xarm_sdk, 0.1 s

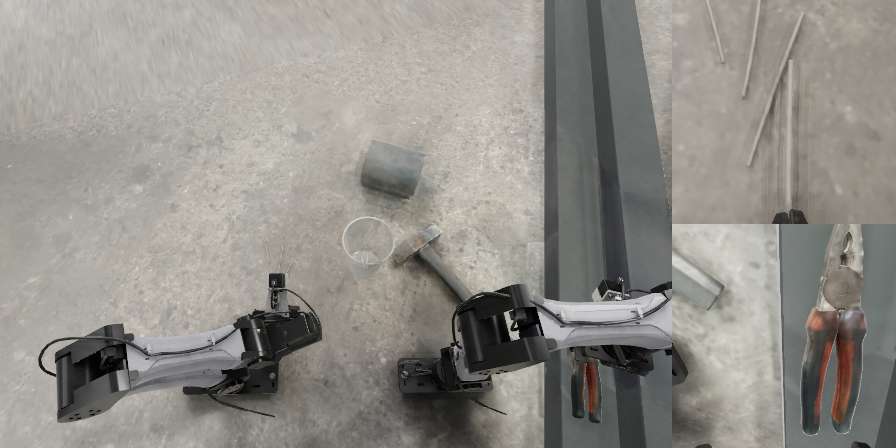R 10 -456 193, -2 -5 -100, -26 -96 5, 64. L 149 127 25, 66 -4 -75, -3 -100 3, 2. Camera -123 17 952, 47 -1 -88, -1 -100 1
right.set_servo_cartesian([9.8, -456.2, 193.4, 177.0, 0.1, -15.1])
right.set_gripper_position(590)
left.set_servo_cartesian([149.1, 127.0, 24.9, 177.9, -41.1, -0.1])
left.set_gripper_position(20)

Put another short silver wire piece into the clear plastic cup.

right.set_servo_cartesian([9.8, -456.1, 193.4, 176.9, 0.1, -15.1])
right.set_gripper_position(592)
left.set_servo_cartesian([155.6, 126.1, 63.0, 180.1, -39.8, -2.8])
left.set_gripper_position(0)
